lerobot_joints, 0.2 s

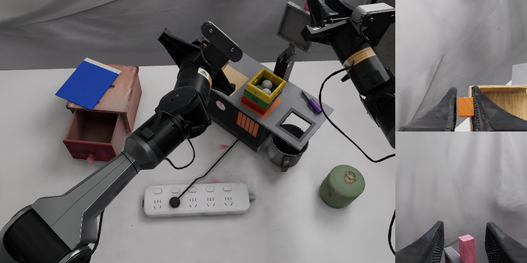R joints -18 105 -80 -39 -35 51, 556 -236 395, 93 33 16, 36 -90 -24, 38. L joints -41 118 -109 59 36 -29, 506 -15 329, 93 -15 -34, -33 -76 -56, 14. Camera 8 6 847, 51 -1 -86, -2 -100 0
{"right_j1.pos": -18.2, "right_j2.pos": 104.7, "right_j3.pos": -80.0, "right_j4.pos": -38.5, "right_j5.pos": -34.7, "right_j6.pos": 50.7, "right_grip.pos": 38, "left_j1.pos": -41.0, "left_j2.pos": 117.8, "left_j3.pos": -108.8, "left_j4.pos": 59.3, "left_j5.pos": 36.3, "left_j6.pos": -29.4, "left_grip.pos": 14}

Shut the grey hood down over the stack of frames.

{"right_j1.pos": -16.5, "right_j2.pos": 108.9, "right_j3.pos": -83.4, "right_j4.pos": -36.1, "right_j5.pos": -33.6, "right_j6.pos": 48.7, "right_grip.pos": 38, "left_j1.pos": -36.1, "left_j2.pos": 112.4, "left_j3.pos": -101.7, "left_j4.pos": 49.6, "left_j5.pos": 33.2, "left_j6.pos": -25.5, "left_grip.pos": 0}
